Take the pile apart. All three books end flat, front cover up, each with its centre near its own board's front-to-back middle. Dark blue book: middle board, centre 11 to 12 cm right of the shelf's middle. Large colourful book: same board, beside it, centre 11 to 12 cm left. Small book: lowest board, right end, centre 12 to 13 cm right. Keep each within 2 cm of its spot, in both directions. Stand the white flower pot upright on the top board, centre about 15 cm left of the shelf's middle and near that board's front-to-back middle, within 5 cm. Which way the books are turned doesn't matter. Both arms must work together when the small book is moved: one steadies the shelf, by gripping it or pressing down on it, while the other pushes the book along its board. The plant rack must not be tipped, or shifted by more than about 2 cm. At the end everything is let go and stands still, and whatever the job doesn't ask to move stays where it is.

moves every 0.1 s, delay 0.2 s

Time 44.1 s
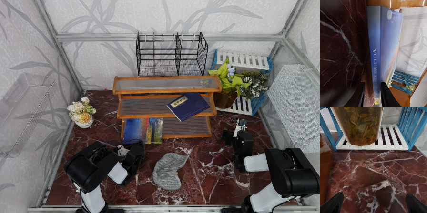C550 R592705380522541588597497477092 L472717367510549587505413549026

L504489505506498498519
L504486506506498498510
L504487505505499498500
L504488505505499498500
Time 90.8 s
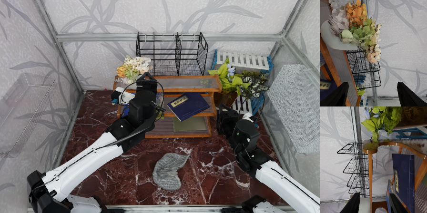C550 R563647372487513598503599487044 L485618377495510599508401510077

hold
hold
hold
hold
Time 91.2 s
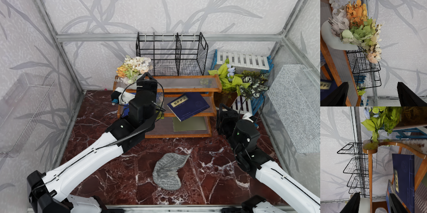C550 R563647372487513598503599487044 L485618377495510599508401510077

hold
hold
hold
hold
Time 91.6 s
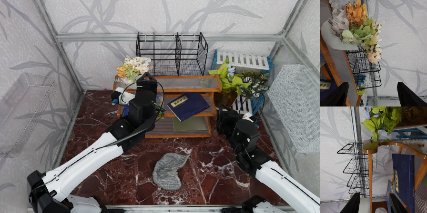C550 R563647372487513598503599487044 L485618377495510599508401510077

hold
hold
hold
hold
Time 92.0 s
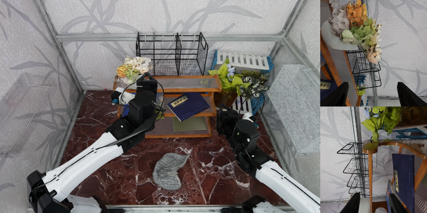C550 R563647372487513598503599487044 L485618377495510599508401510077

done
